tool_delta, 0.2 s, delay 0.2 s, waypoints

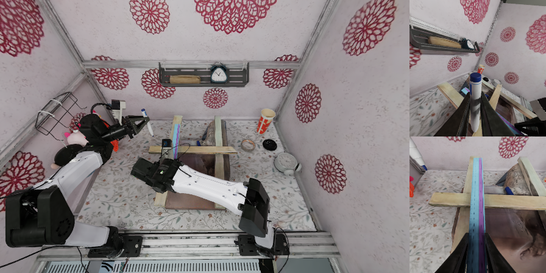R -136 566 331, -2 64 77, 100 0 2, 28. L -249 452 474, 83 -2 55, 52 -31 -80, 14. Camera 796, 0 77 64, 100 0 0

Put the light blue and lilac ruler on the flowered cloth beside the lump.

R497488511495499501472 L500500500500500500486
